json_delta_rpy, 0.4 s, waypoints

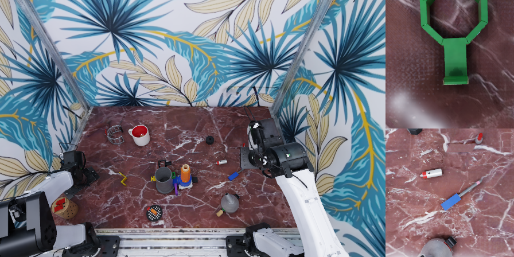R 232 -270 289, 50 0 -87, 0 -100 0, 0. L 241 414 36, 25 32 -91, 72 -69 -4, 90. Camera -109 -65 883, 62 -1 -78, 0 -100 1

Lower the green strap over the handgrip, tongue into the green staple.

{"right": {"position": {"x": 0.0, "y": -0.2, "z": 0.0}, "rotation": {"roll": -0.1, "pitch": 0.0, "yaw": 0.1}}, "left": {"position": {"x": 6.7, "y": 4.7, "z": 4.6}, "rotation": {"roll": 1.0, "pitch": -1.7, "yaw": 0.2}, "grip": 0.95}}
